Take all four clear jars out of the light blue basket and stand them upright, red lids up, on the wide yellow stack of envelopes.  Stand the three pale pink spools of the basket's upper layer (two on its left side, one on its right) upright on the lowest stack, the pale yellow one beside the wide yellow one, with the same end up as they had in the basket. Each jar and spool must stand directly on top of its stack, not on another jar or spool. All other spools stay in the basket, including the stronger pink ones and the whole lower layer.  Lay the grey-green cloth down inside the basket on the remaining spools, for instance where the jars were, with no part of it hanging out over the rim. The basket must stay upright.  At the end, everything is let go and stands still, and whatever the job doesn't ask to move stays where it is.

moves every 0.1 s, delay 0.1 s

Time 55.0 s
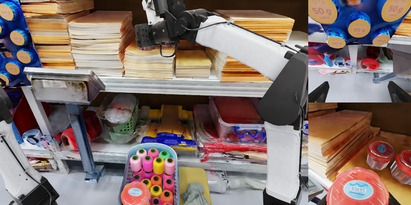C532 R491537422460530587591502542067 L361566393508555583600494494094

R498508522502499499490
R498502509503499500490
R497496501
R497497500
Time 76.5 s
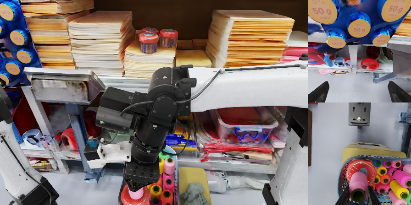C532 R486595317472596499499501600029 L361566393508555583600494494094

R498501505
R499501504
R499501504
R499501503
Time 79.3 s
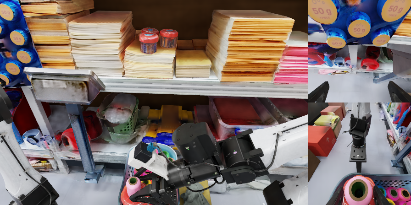C532 R485601318411546500500500600048 L361566393508555583600494494094

R498499499
hold
R499502500
R500503500
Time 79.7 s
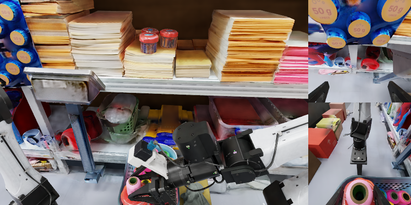C532 R484600318410545499499500600048 L361566393508555583600494494094

hold
hold
hold
R501503500500500498474
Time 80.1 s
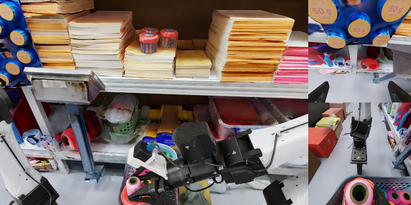C532 R484600317411545499499501600048 L361566393508555583600494494094

R502505500500500497474
R505501503500502495486
R509496505500504493493
R516480516500511492493
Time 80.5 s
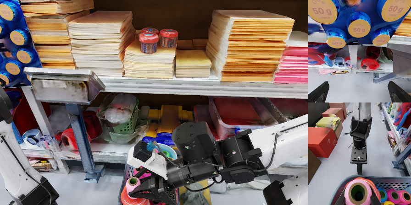C532 R484600317411546499499501600030 L361566393508555583600494494094

R522464526500518492493
R529449539501527496490
R535445548502533497490
R543454555502538496490
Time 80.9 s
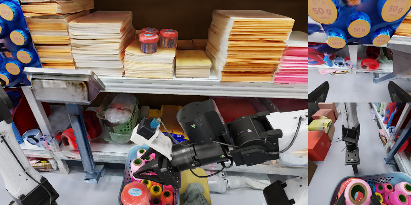C532 R488586324413547512515501599029 L361566393508555583600494494094

R546461558502540495490
R549466560501540495490
R551466560501540496490
R552466561502540497490
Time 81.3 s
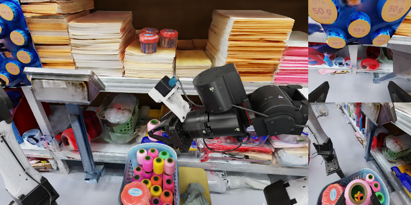C532 R499571341423547543549501587029 L361566393508555583600494494094

R552466559502539498490
R552470559501539498490
R551474559501538497490
R550476560501537497490
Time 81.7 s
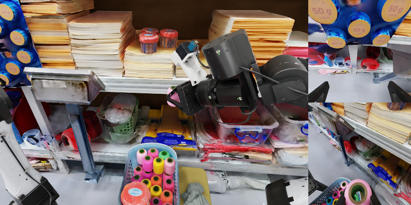C532 R512559360444545570579502562029 L361566393508555583600494494094

R549476560501536497490
R546476562501533498490
R543477562501531499490
R535480565501524499490
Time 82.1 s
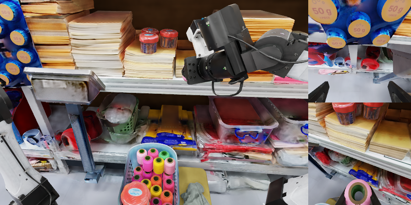C532 R526550384477545586597502525029 L361566393508555583600494494094

R528483568501519499490
R518489572501511498490
R509493575502504498490
R503498578501499498490
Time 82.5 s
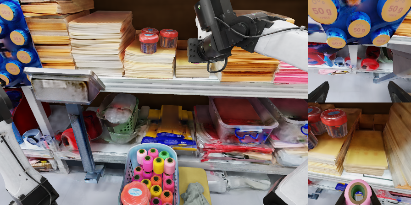C532 R534548406494546589600502506029 L361566393508555583600494494094

R501499580501497498490
R500499581502497499490
R500499580502497499490
R500502567503498499490
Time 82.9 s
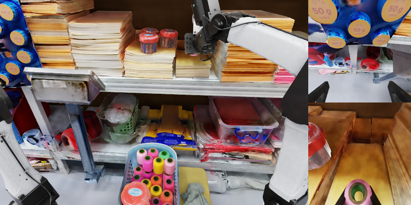C532 R537550434497547588600501503029 L361566393508555583600494494094

R501505554503498499490
R501510529
R500507514501499499490
R500500504
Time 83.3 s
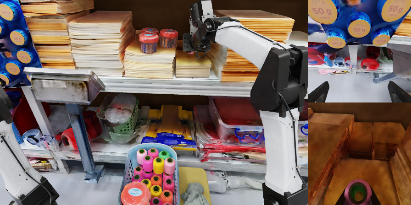C532 R538555450496547588600501504029 L361566393508555583600494494094

R499499502
hold
hold
hold
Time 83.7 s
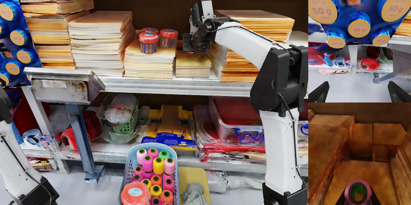C532 R538554451496546589600502504029 L361566393508555583600494494094

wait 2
R500502501
R500502500
R500503500
R500503500
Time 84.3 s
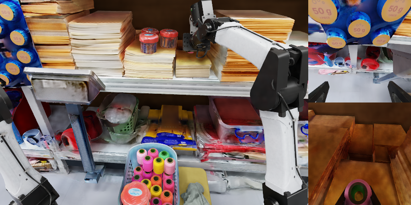C532 R538554451496545589600501504029 L361566393508555583600494494094

hold
hold
hold
R501499501501501500517
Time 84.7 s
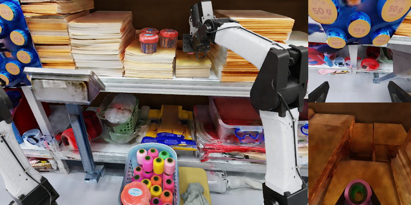C532 R538555451496546589600501504029 L361566393508555583600494494094

R502498501501501500517
R502498489500501500513
R503497478500502500500
R502495450497501499500
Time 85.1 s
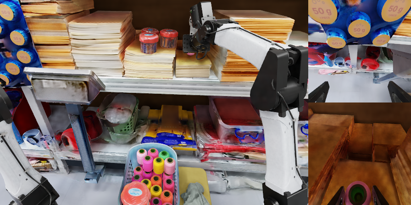C532 R538557451497547588600500503045 L361566393508555583600494494094

R500480426498500500500
R494477404494496499500
R491481398491494499500
R486496403487491497500
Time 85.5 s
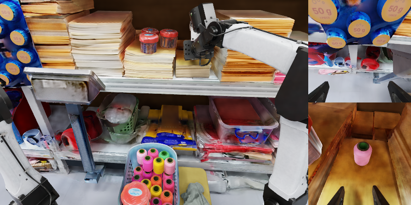C532 R535554426494551586600497508046 L361566393508555583600494494094

R481514409481489495500
R469531419476485492500
R461539426473482491500
R454542431471480490490
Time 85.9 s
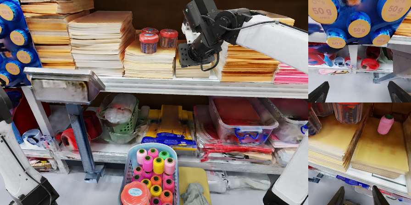C532 R525556404485562577597495523046 L361566393508555583600494494094

R448540435470479490490
R447543436470479490494
R449547434469480488500
R455548432470481488500
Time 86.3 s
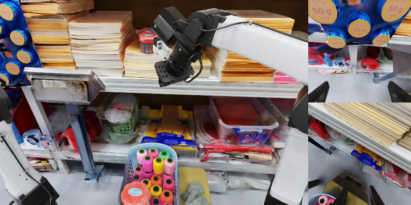C532 R506568386477581554588494547036 L361566393508555583600494494094

R457546433471482488500
R464549435474484488500
R467550438477486488500
R481552450482491490500
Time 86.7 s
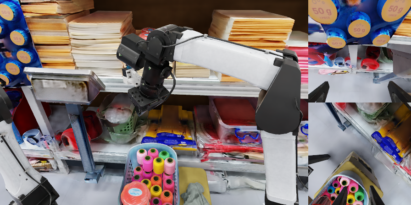C532 R487587366480595525574498567036 L361566393508555583600494494094

R491551462486494492500
R506543475490498493500
R511533483493500494500
R508516490495501497500
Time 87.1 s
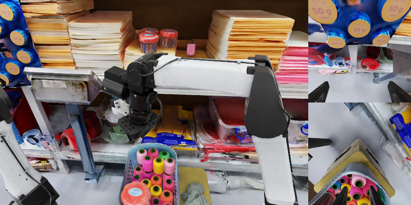C532 R485601358487598515570498571036 L361566393508555583600494494094

R506503493497501499500
R504496494
R505496493497501499500
R507496492497501499500
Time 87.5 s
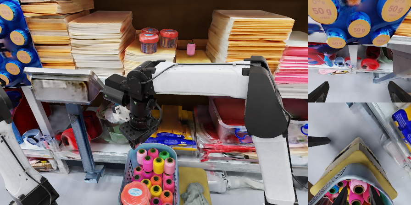C532 R485605358488598514570498571036 L361566393508555583600494494094

R508496492497501498500
R508496493497501498500
R507496494497501499500
R505496495
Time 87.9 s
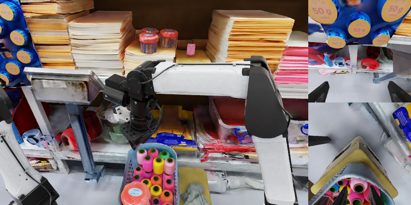C532 R486605357489599512571499571036 L361566393508555583600494494094

R502495497
R501495499
R500498500
hold
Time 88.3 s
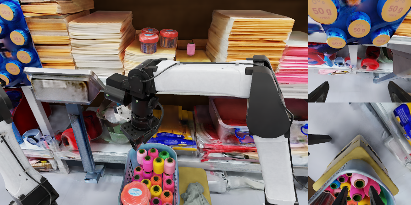C532 R487604356489599511571500570036 L361566393508555583600494494094

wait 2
R500502500
R501505499501500501500
R502510499
R501512499
R498512501
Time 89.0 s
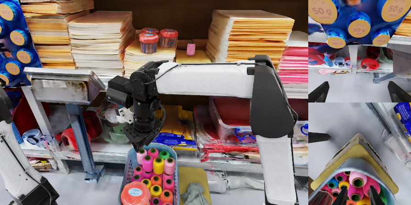C532 R489606355490599510571500570036 L361566393508555583600494494094

R497512501
R497510501
R497507501501500501500
R497505501
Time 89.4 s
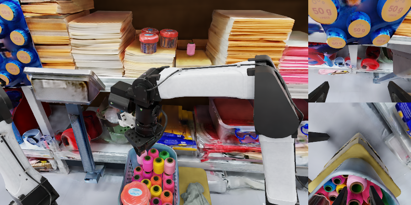C532 R489609354490599511571500570036 L361566393508555583600494494094

R497503501
R497503501
R497503501
R497503501
R497503501
R497503501
R498503501
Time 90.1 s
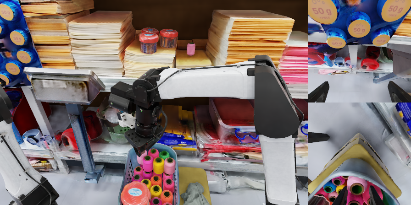C532 R489610355489599511571500570036 L361566393508555583600494494094

R499503500
R499503501
R500503501
R500503501
R500503501
R500503501
R500503501
R500503501
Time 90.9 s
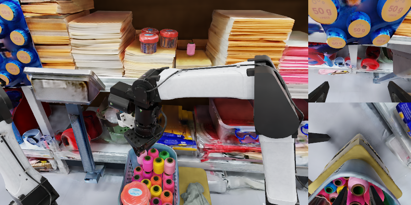C532 R489610355489599511571500570036 L361566393508555583600494494094

hold
hold
hold
hold
R501499500500500500486
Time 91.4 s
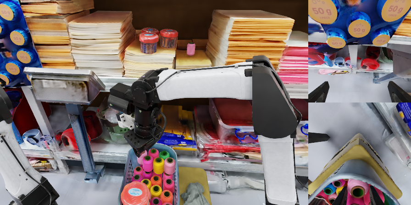C532 R489610355489599511571500570036 L361566393508555583600494494094

R503500499500500499486
R503495497499500498492
R504490495499500497493
R502479493499500496493
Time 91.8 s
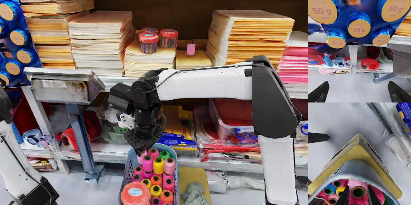C532 R489610355490599511571500570029 L361566393508555583600494494094

R500471491499499497490
R499464491499496497490
R502463491498494496490
R503463492498490497490
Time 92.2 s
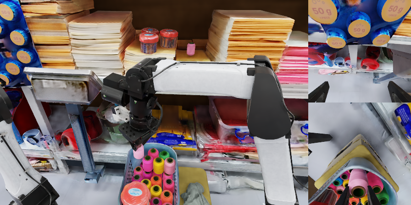C532 R485599353488599512570500572029 L361566393508555583600494494094

R504464492498486497490
R505472481499482498490
R502479471499479499490
R504488453498476499490
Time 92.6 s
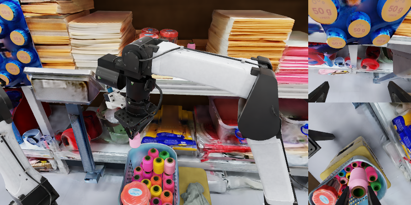C532 R484590351487598512560498580029 L361566393508555583600494494094

R504487444498474501490
R508487438498474502490
R508485437499474504490
R506488441499477505490
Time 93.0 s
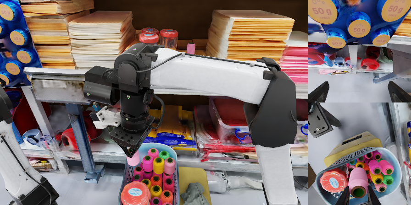C532 R485590333489599508536497593029 L361566393508555583600494494094

R503492447498479506490
R501499464498486506490
R499503479498491506490
R502507491498496504490
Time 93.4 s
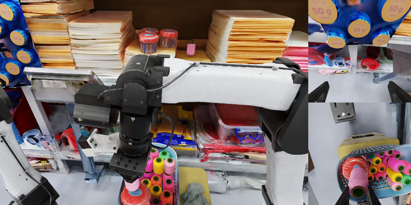C532 R485592319487599506520497598029 L361566393508555583600494494094

R505509495498498503490
R505502497498498503490
R504500497498498502490
R503500497
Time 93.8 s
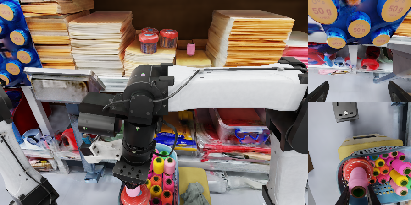C532 R486595318484599505519498598029 L361566393508555583600494494094

R504500498
R504500498
R504500497
R504500497
R503500497
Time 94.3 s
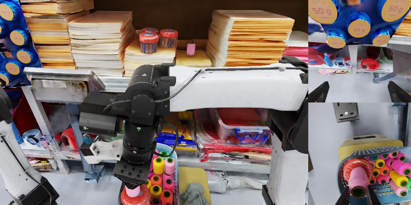C532 R486595318483598505518498598029 L361566393508555583600494494094

R503500497
R503500497
R503500497
R502500498
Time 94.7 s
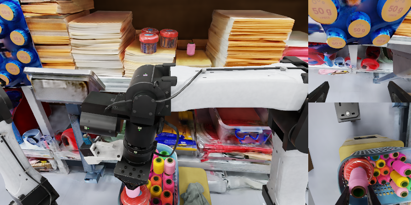C532 R486595318483598504517499599029 L361566393508555583600494494094

hold
hold
hold
hold
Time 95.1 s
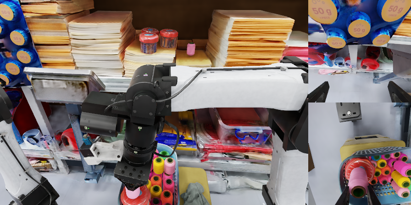C532 R486595317483599503517499599029 L361566393508555583600494494094

R495499501500501502529
R490497502501501504529
R478492504503501516519
R466487507506502527500
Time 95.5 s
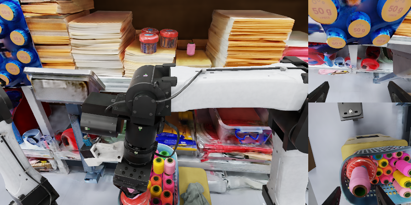C532 R486595317483599502516501599057 L361566393508555583600494494094

R462478508508502543500
R458464510510503556500
R464458509511503562500
R465454508512503564500
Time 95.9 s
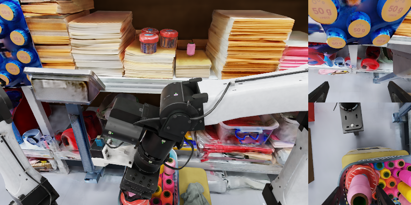C532 R485599317457590505516503599057 L361566393508555583600494494094

R473465507511504557500
R481475507510504549500
R488488507507503532491
R494496506506503519491
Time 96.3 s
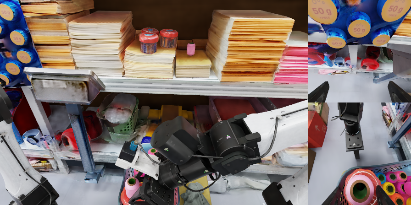C532 R487603317426566509515503599055 L361566393508555583600494494094

R490485506505503514494
R489481505504503512500
R489481505503503509500
R490481505503503509500
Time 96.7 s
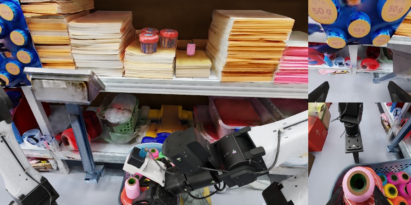C532 R487605317421561510515502599048 L361566393508555583600494494094

R490482505503503508500
R490482505503503508500
R491483505503503507500
R493486504502502506500
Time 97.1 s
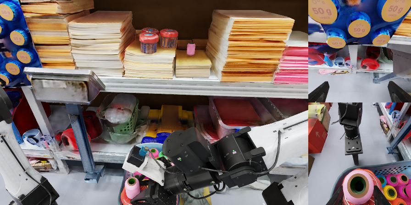C532 R486604317420558512516501599048 L361566393508555583600494494094

R495489503501502505500
R496492502501501503500
R498494501
R499496500
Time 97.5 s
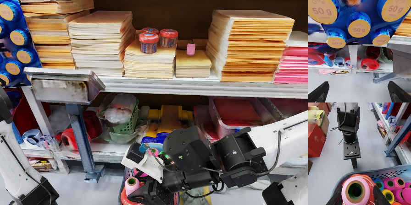C532 R485601318418555515517500598048 L361566393508555583600494494094

R499497499
R499497499
R500498499
hold
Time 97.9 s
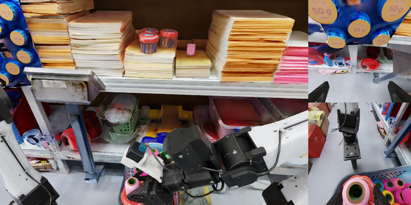C532 R484600318417554515517500598048 L361566393508555583600494494094

hold
R501502500
R501502500
R501502500
R501502500
R501502500
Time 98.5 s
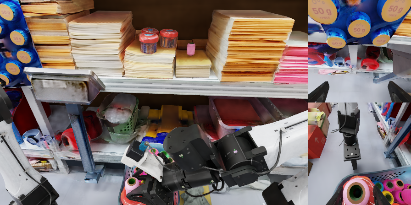C532 R484600318417554515517500598048 L361566393508555583600494494094

hold
hold
hold
hold
R501503500499500499474
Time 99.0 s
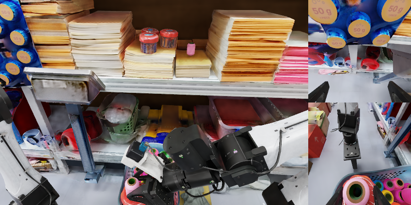C532 R485600318417554515517500598048 L361566393508555583600494494094

R502504500499500498474
R506499502500501496486
R509494504500503494493
R516478514500509494493
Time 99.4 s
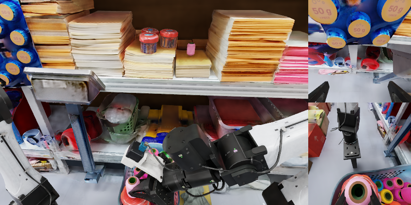C532 R485600318418556515517499598030 L361566393508555583600494494094

R521464524500516495493
R529454538500524497490
R535453547500530497490
R541461556500534496490
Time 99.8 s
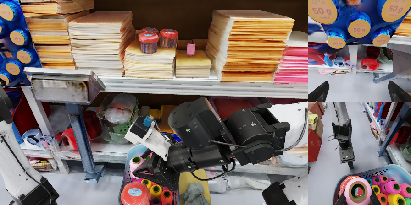C532 R489584324420555525529499596030 L361566393508555583600494494094

R544466558500536495490
R546472560499536495490
R547473560499537496490
R547475561499536496490
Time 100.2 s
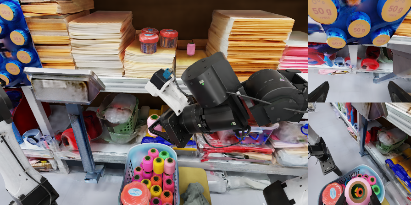C532 R500568341432554550559500581029 L361566393508555583600494494094

R545478561499536496490
R544482562499535496490
R543485562499534496490
R542486563499533497490
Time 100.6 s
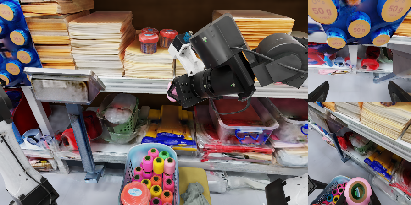C532 R513556361454553571584501554029 L361566393508555583600494494094

R541485564499532498490
R537486567499529498490
R534488569499526499490
R526493573499519499490
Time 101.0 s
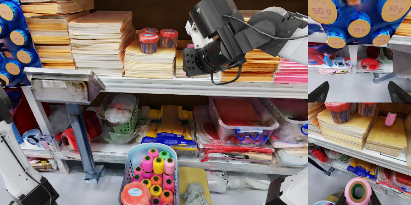C532 R525548382479553582597501524029 L361566393508555583600494494094

R519497575499513499490
R510504579499506499490
R503507583
R501511585
